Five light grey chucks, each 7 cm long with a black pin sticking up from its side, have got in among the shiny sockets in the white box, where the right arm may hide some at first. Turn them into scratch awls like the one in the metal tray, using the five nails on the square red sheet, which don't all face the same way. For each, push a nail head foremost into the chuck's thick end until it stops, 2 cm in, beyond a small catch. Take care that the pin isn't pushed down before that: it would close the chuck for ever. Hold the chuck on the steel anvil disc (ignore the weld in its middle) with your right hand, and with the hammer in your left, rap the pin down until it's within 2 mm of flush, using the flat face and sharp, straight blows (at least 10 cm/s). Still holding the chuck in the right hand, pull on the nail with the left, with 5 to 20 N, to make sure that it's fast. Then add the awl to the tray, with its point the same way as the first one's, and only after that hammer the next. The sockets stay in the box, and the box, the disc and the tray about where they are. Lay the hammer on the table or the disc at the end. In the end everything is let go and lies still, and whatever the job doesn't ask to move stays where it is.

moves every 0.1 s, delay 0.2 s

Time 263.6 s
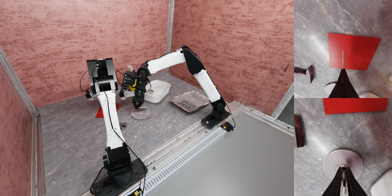C533 R486629421478597500501500600016 L438625418495600506485493599001

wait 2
R498502500
R496505500500500501490
R496511499
R496516497
R499520497
R502522497
R502520498
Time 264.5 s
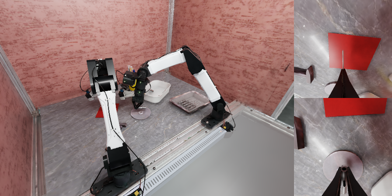C533 R485630420476597500501500600016 L438625418495600506485493599001

R502517499500500498490
R500512499
R500511499
R501511500
R501511500
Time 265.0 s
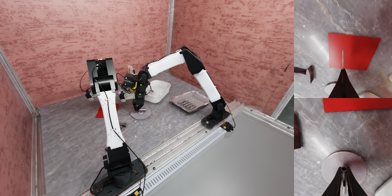C533 R486632420476597500500500600016 L438625418495600506485493599001

R501510500500500498514
R502509500499500498512
R501507500500500498510
R499504500500500499500
R491499501500500505500
R483494502500500512500
R480485502501499524500
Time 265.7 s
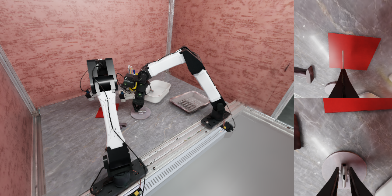C533 R485632420475597500500500600027 L438625418495600506485493599001

R481475502501499535500
R488462502502498546500
R485452504502498555500
R491453504502498557500 L505500500501500500500
R494455506502499556500 L511501501
